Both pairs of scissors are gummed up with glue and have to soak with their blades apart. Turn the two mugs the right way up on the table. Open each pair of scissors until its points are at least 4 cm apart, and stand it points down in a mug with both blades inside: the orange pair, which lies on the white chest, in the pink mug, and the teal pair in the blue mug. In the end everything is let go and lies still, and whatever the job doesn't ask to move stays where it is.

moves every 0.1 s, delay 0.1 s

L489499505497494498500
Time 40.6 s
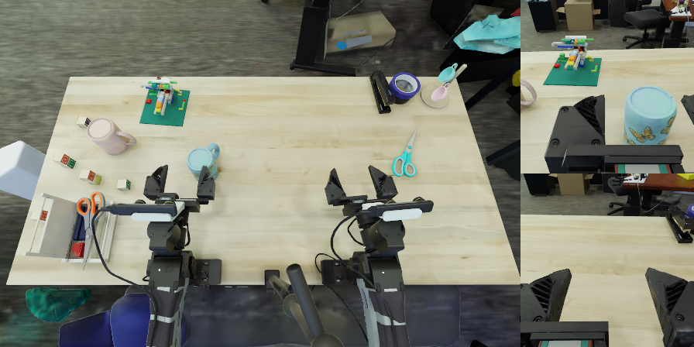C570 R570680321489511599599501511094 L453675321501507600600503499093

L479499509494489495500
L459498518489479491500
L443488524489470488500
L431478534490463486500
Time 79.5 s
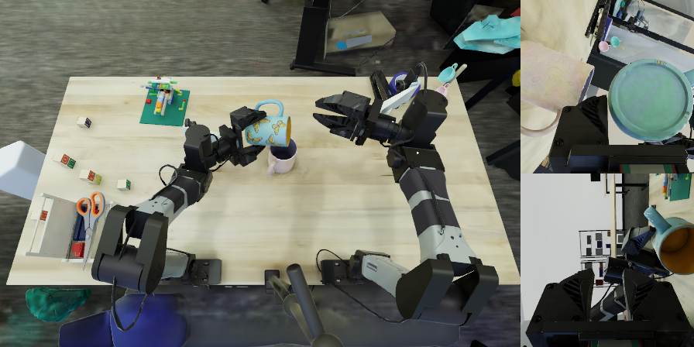C570 R536635340409506542507600500035 L508672349580519557497407536088

L503416505534502494490
L503418504534503494490
L503421503533503494490
L502429500530503495490
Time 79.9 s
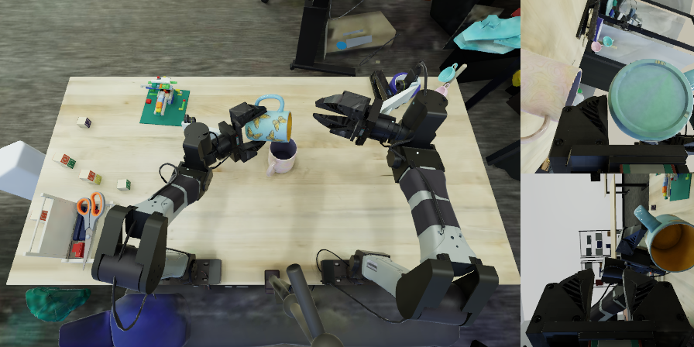C570 R536635340409506542507600500035 L509666351580514558496405530088

L502443497525502496490
L501459496519501497490
L500473498513500497490
L499484501508500498490
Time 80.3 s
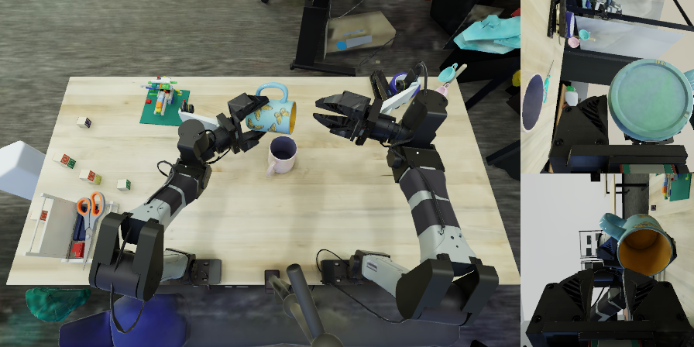C570 R536635340410506542507600500035 L510653350582502557494401512088

L498490502505499498490
L499494502503499499490
L499497502
L499500502
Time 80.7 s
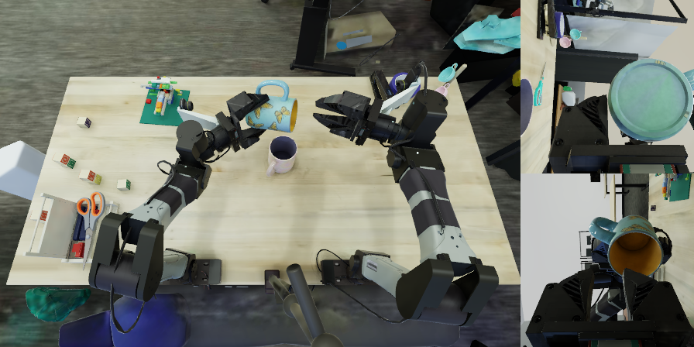C570 R536635340410506542507600500035 L510650350582497557492400506088

L499502502
L499502502
L499502502
L500502501
L500502501
L500502502
L499502502
L500502501
L500503501
L500503501
L500503501
L500503501
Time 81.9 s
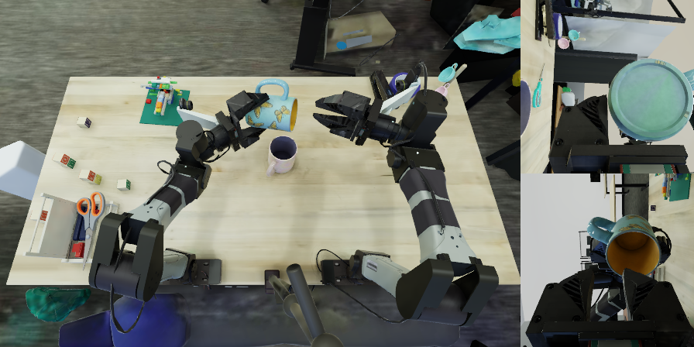C570 R536635340410506542507600499035 L510649350582497557492400506088

R491501499505499495500 L500503501
R484501499511499491500 L500503500
R475500498514498489500 L500503500
R472494498517498488500 L500503500
R474490501517499489500 L500503500
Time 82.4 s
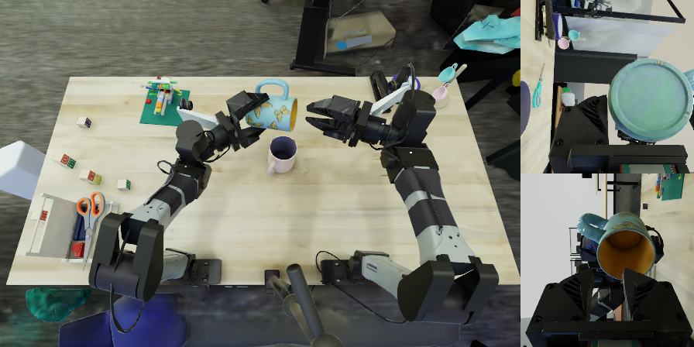C570 R530639339409511540513599504035 L510649350582497557492400506088

R476488504516500491500 L500503500
R478489508513501494500 L500502500
R479490510509501496500
R481490513508502498500
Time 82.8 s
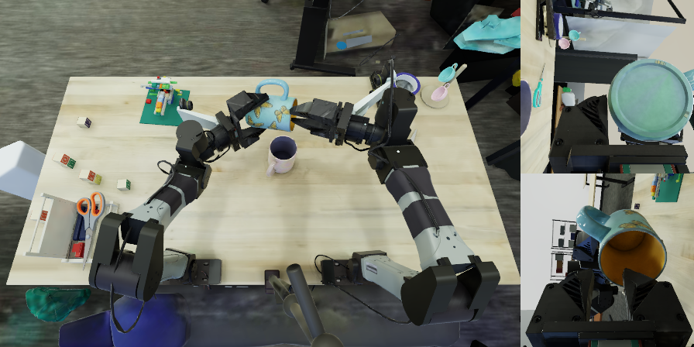C570 R522640338409515539521597513035 L510650350582497557492400506088

R483489516507502499500
R489488514507502500500
R494485511507502501500
R498483508507501501466
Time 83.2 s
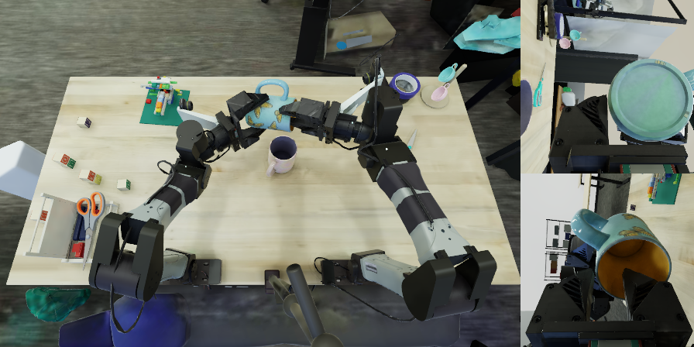C570 R517642341410517540524596514035 L510650350582497557492401507088

R498482506506501501466
R499486505504500501486 L500497500
R500490505 L499495500504500500490
R500490504 L499495500504500500490
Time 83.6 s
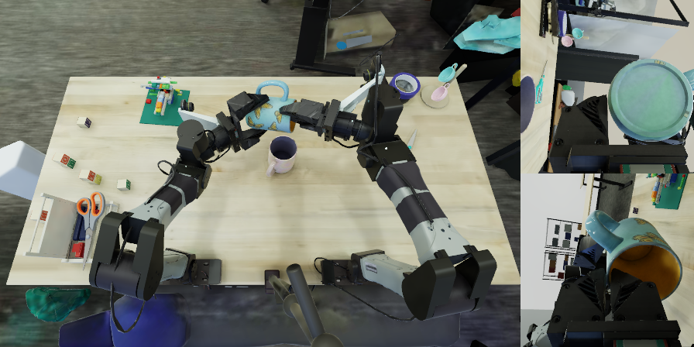C570 R516640341409515540523596518005 L510652350582499557492401510088

R500491503 L500495500504500500490
R500492503 L500496499504500500490
R500493503 L500497499503500501490
R500495502
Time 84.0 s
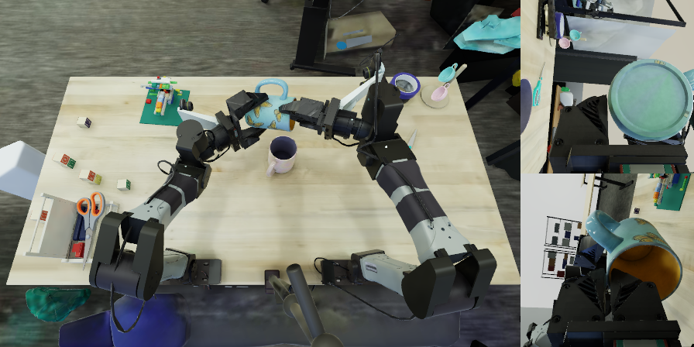C570 R516638341409514539523595520005 L509650351582498558491401508088

R501496502
R501497502
R501497501
R500497501
R501497501
R501497501 L501501499
R501497501 L501501499
R501498501 L501501498
R501498501 L500501499
R501498501 L500502499
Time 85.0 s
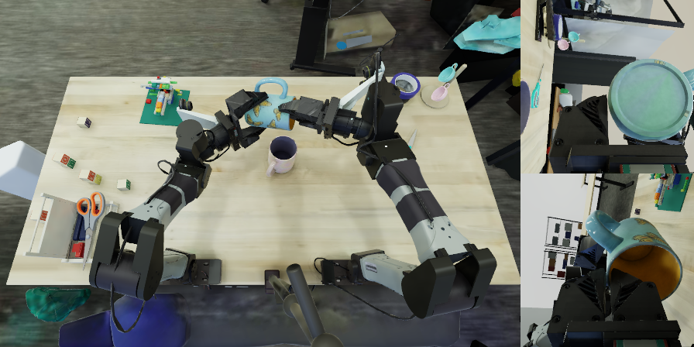C570 R516638341409514539523595520005 L509650351581497558491401508088

R501498501 L501502498
L501502498
L500502499
L500502499
L500502499
L501502498501501501514
L500502499501500501506
L501502499501501501505
R495503492505495498500 L498505502493499497500
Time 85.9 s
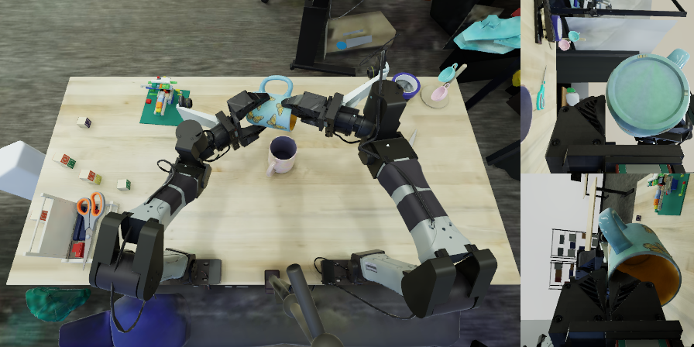C570 R517636344411514544521597512002 L510648350583495556495400499092

R494505491507495496500 L498507503490499495500
R495505491508495496500 L498507502489499495500
R496505492508495496499 L489508499489500495500
R496505493507495496499 L479509496490502496500
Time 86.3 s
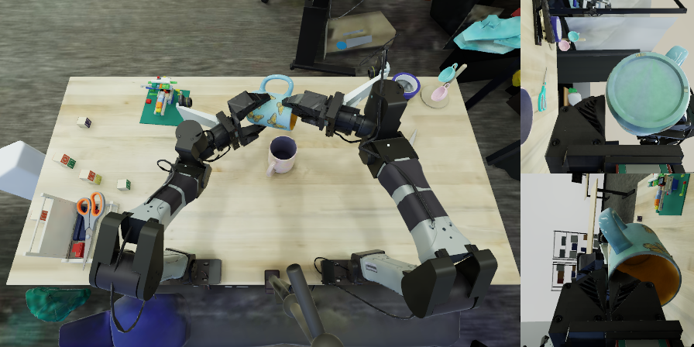C570 R517636344411513544521597513002 L510648350583495556495400499092

R497505494506496497499 L458511493492503497500
R499505497504498498499 L443513491492503498500
R501504500503500498499 L437520490491501501500
R502501502 L441527488490500505500
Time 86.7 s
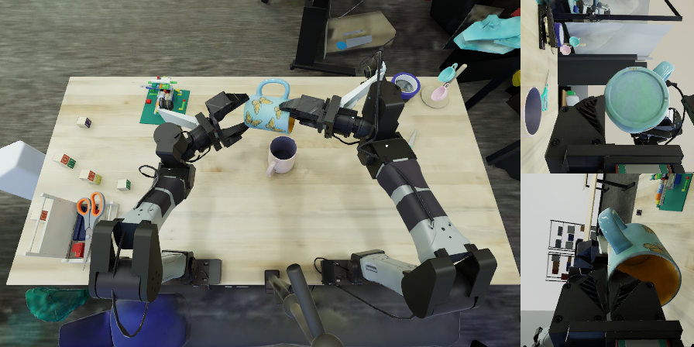C570 R516638342409514540522596517002 L494649351580495559494400499093

R511508503499503493499 L459538483487501510500
R519519504495505486499 L470549481484500513500
R531526506492507479499 L477552479482500515500
R540526508491509474499 L478552478481500515500
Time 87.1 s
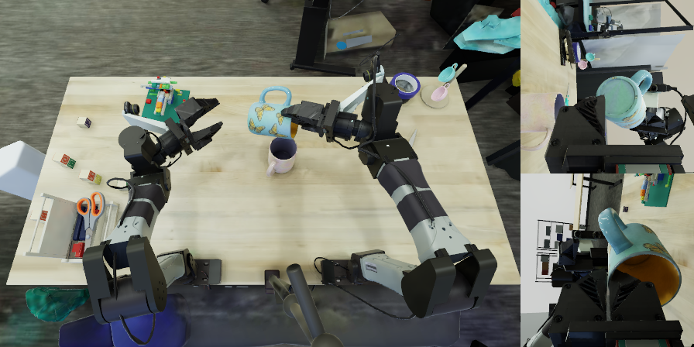C570 R520645342413526541533594511002 L476652347576505565510401496093

R548528509490510469499 L475549477482500515500
R552533507488509466499 L475545475483500515500
R556540506484509462499 L474543471483501516500
R560546505482509459499 L475542467483501516500
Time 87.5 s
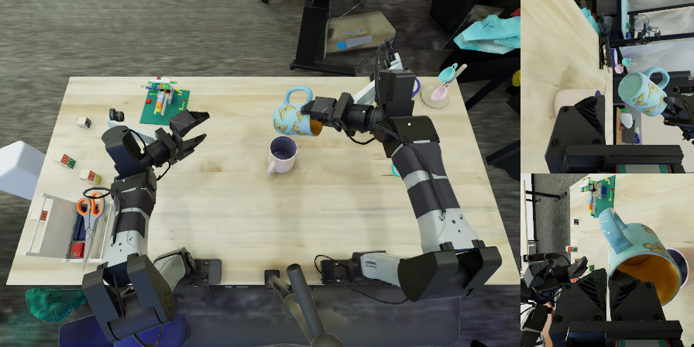C570 R535651348431555548562578500002 L466661343569524568531405502093

R562551504479508458499 L470542465482502518500
R563553503478508457499 L466543462481502519500
R561555502478507457499 L458544459479503522486
R560557500477507457499 L453547455476504524486
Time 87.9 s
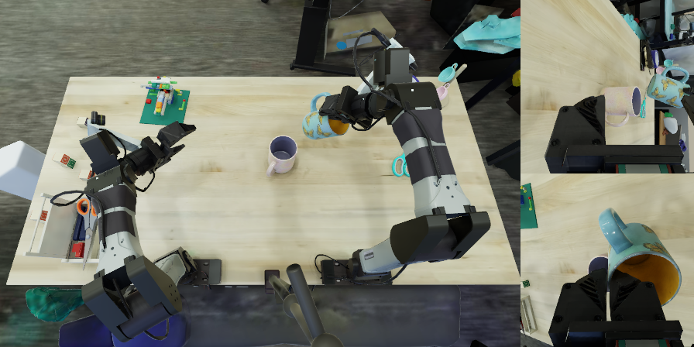C570 R549664354459581541585550486002 L453665339559541569553415505090

R552556497477506461499 L448548450473506525477
R545553496478505464499 L446546447472507525484
R533545493483503474499 L445543445472508525477
R524537490488503482499 L445541444471509524485
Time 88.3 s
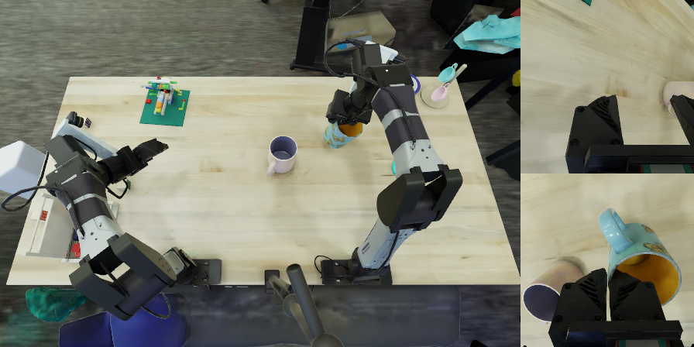C570 R562685358493597523596512476002 L427676330535571561582445516058

R518527487492503489499 L446539443471509522478
R514525486494503492499 L446537443470508521485
R511523486494502493499 L447535443470508520481
R511520487495502494499 L447533445471507519488
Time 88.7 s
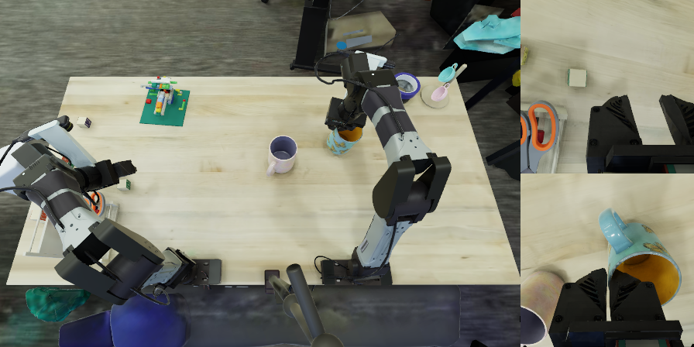C570 R564693357498598520597507476002 L404684318510589544596480518031

R510516489496502494499 L451530450473507516492
R510516490496502494499 L455528455475505514500
R510512488496503494499 L468523465480504508500
R511512489496503494499 L479519472484502504500
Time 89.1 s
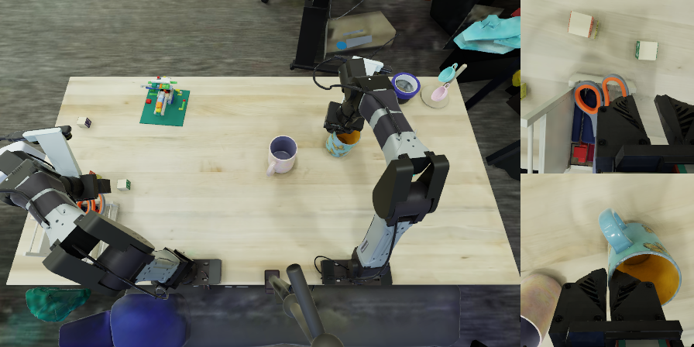C570 R564695357498598521597507476002 L386689308490596526599507513024

R511512489495503494499 L493515480489500499500
R511512489495503494499 L503513485492499495500
R511512489495503494499 L510513488493498492500
R511512489495503494499 L514514488494497490500
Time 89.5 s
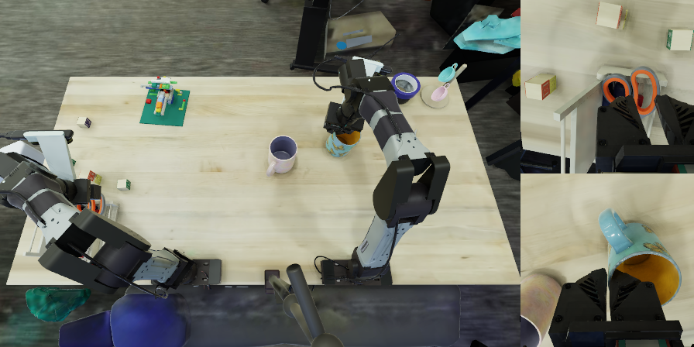C570 R564695357498598521597507476002 L380690306482596522598516509024

R511512489495503495499 L515514488494496489500
R511512490495503495499 L516514488494496488500
R510512490495503495499 L516512489495496489500
R510512490494503495499 L516509490496496491500
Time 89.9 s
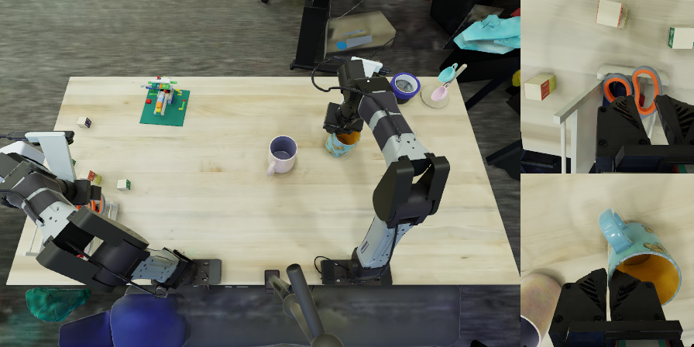C570 R563695357499598521597506477002 L381692305485597519599513509024

R510512490494503495499 L514504492497497493500
R510512490494503495499 L511502494498498495500
R509512490495503496499 L508501496499499496500
R509511490494502496499 L504500499
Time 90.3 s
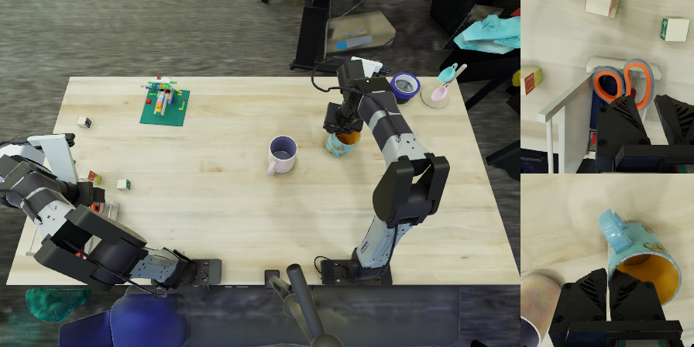C570 R564695357500598522597505476002 L384693303490598516599508511024

R508511489494502497499
R508511490494502497499 L500499502
R508511490494501497499 L499499502
R508511489494501497499 L499500502
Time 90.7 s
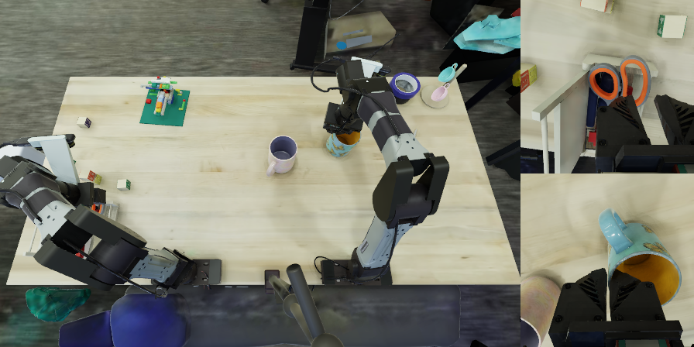C570 R564695357501598522597505476002 L385693302491598516599507512024

R507511489494501497499 L499500502
R507511489494501497499 L499500501
R507511489494501497499
R507511489494501498499
R507511489494501498499
R507511489494501498499
R507511489494501498499
R507511489494501498499
R507511489494501498499
R504504496498500499499
R500497503501500500499
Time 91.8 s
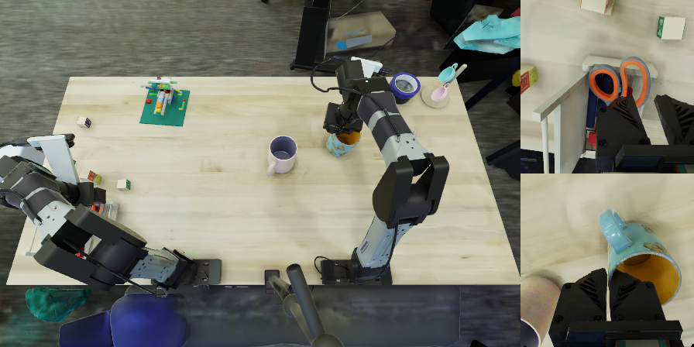C570 R564695357501598522597505476002 L384693303491598517599507512024

R500497502501500499525
R501498502501500499525
R500498500500499500517
R498499495
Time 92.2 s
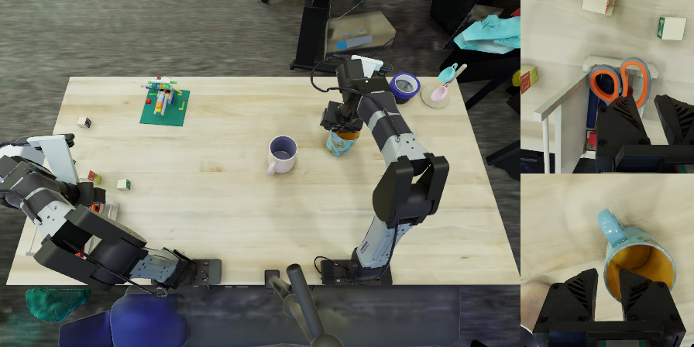C570 R565694359503597525597503475026 L384693303491598517599507512024

R497500492497499502500
R496500491496499502500
R496488491500499503500
R496476491503499503500
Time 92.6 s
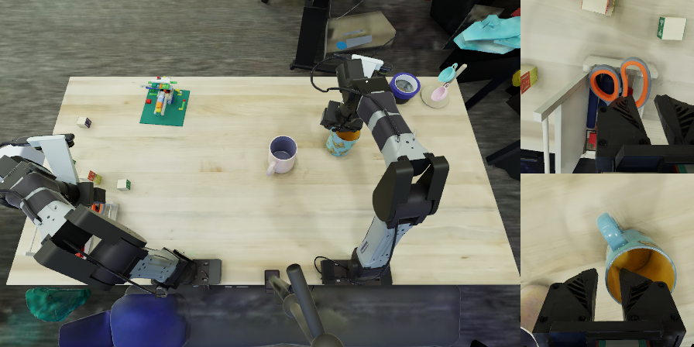C570 R565695359503597525597503475026 L384693303491598517599507512024

R496456493510497503500
R497437493515495503500
R515440488513482499500
R533454484507469495500
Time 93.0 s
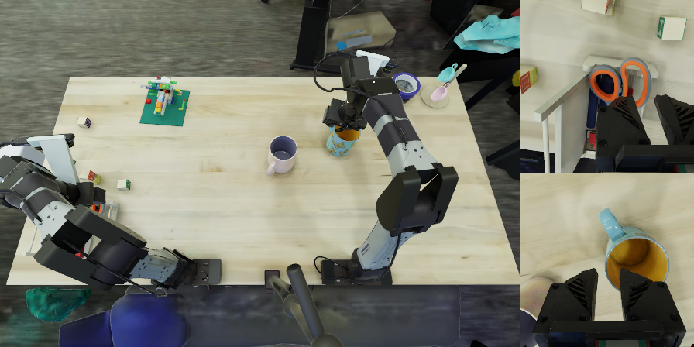C570 R565682358501594535598506481026 L384693303491598517599507512024

R555485477498459490500
R566510472491453487500
R564525468488449487500
R558529469487446489500
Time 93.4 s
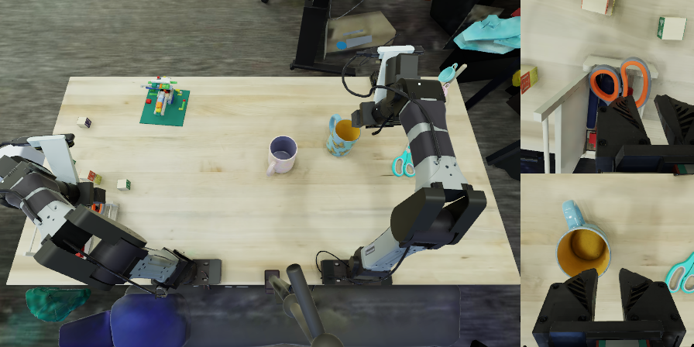C570 R586680353501595532599496509026 L384693303491598517599507512024

R553535471488446491500
R551542473489446492500
R550547473490447494500
R551546477492448494500
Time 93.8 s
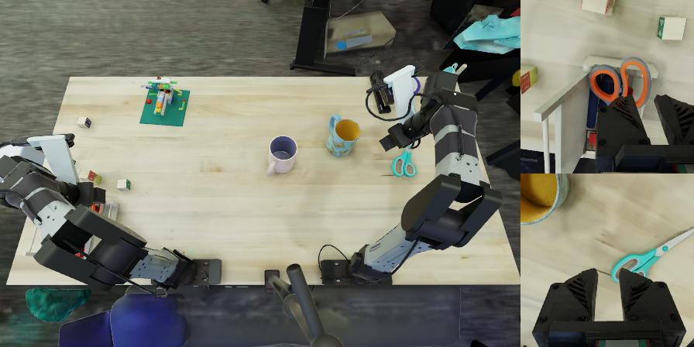C570 R611693340500599516581490558026 L384693303491598517599507512024

R548542483495453496500
R544539485496457497500
R532531489498467498500
R522523492498476499500
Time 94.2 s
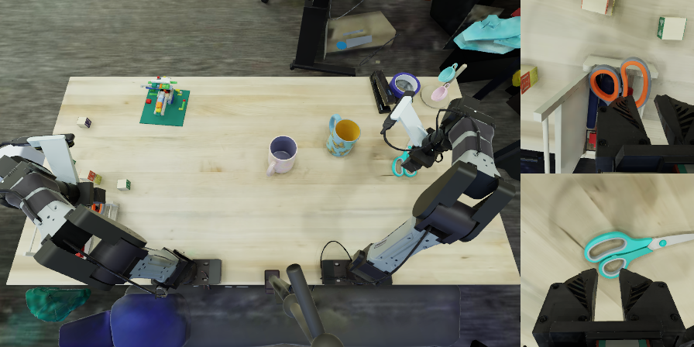C570 R629706334500600509554492584026 L384693303491598517599507512024

R509512496499485500500
R501506500500491501500
R496503500500495502500
R494503498499497503500
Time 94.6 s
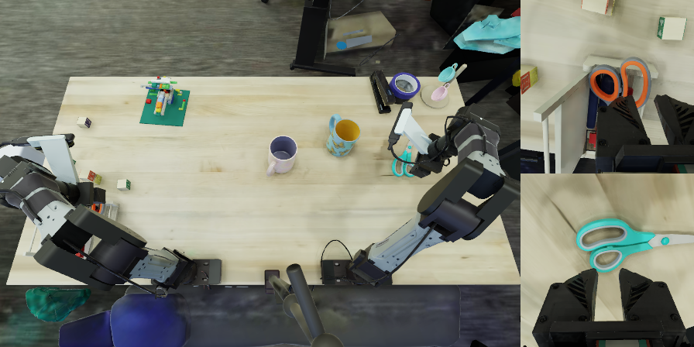C570 R633709334501600510543491590026 L384693303491598517599507512024

R493503497499498504500
R493503496498499504500
R493503497499499504500
R493503498499500503500
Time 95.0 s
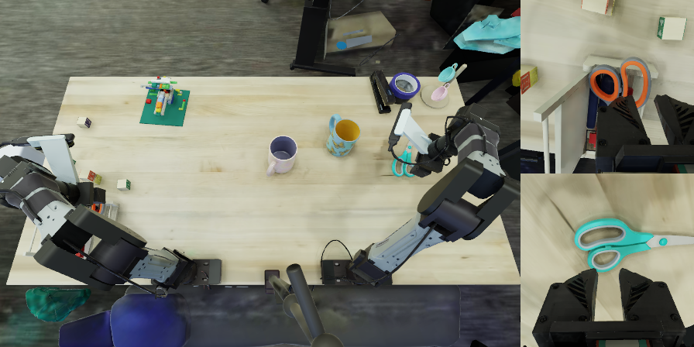C570 R633709334501600510542491590026 L384693303491598517599507512024

R494501498499500503500
R495501498
R497501499
hold
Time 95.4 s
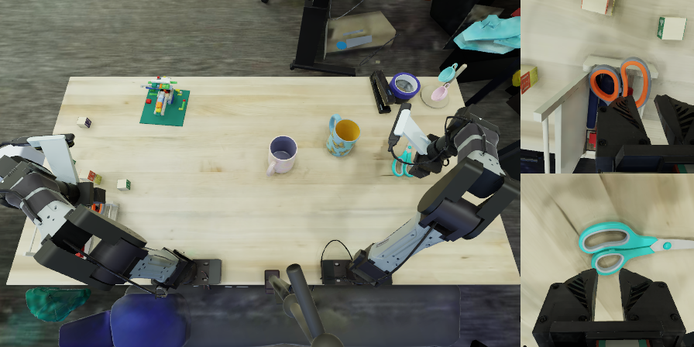C570 R631709333498600509542493590026 L384693303491598517599507512024

hold
R501498501
R501498501
R501498501
R501498501
R502498501
R501498501
R501498501
R501498502
R501498501
R501498501
R502498501
R501498501
R503502497500500500500
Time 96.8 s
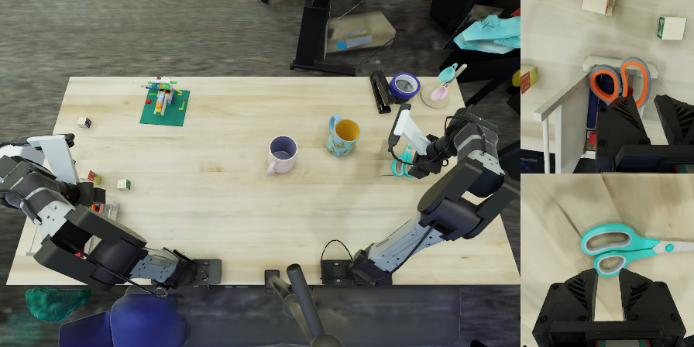C570 R631710333498600508542493591026 L384693303491598517599507512024

R505507493498500501500
R505510491497499502500
R505513489496499502500
R502512491496498502500
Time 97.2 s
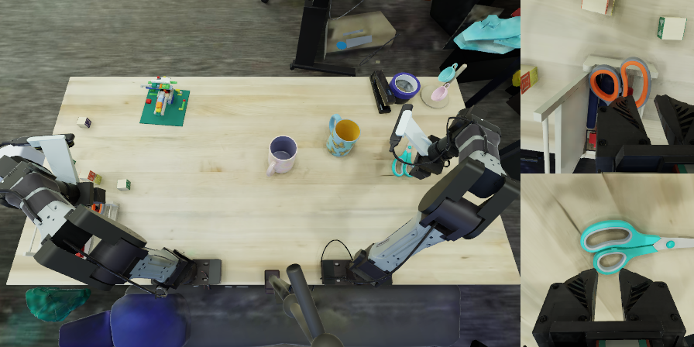C570 R632710332498600508543494590026 L384693303491598517599507512024

R500509494497498502500
R499506495498498501500
R499505496
R500505496
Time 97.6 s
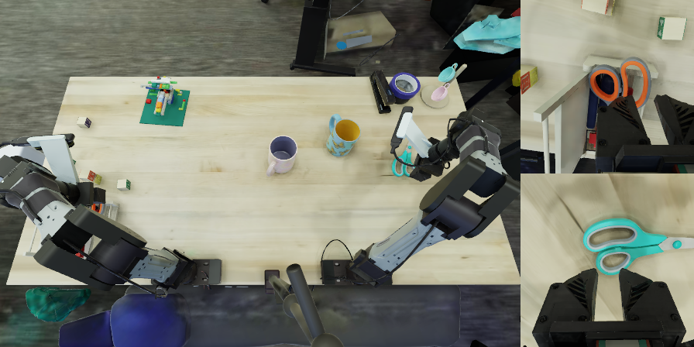C570 R633712331497600506543496590026 L384693303491598517599507512024

R500505496
R500505496
R499504497
R499503497
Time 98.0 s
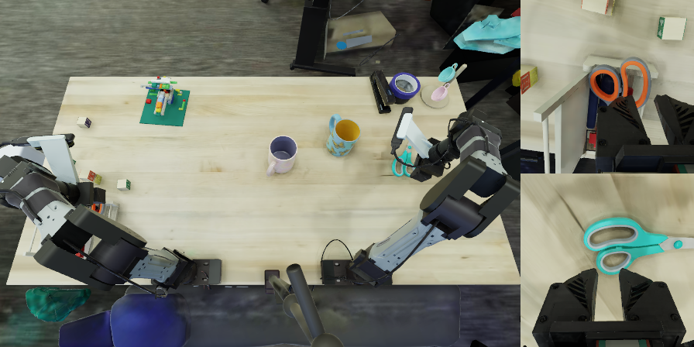C570 R633712331497600506542496591026 L384693303491598517599507512024

R499502498
R499502498
R499502498
R499502498
R499501498
R499501498
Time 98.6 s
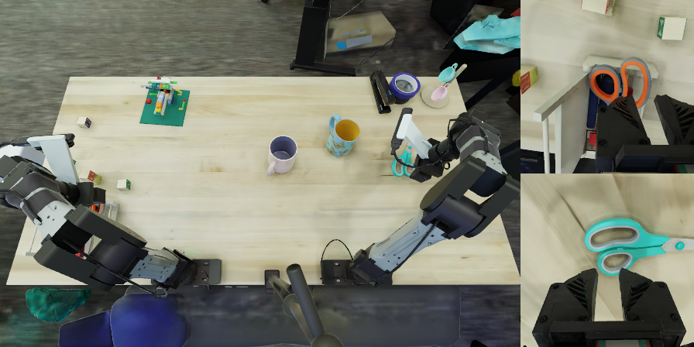C570 R633713330496600505541497591026 L384693303491598517599507512024

hold
hold
hold
hold
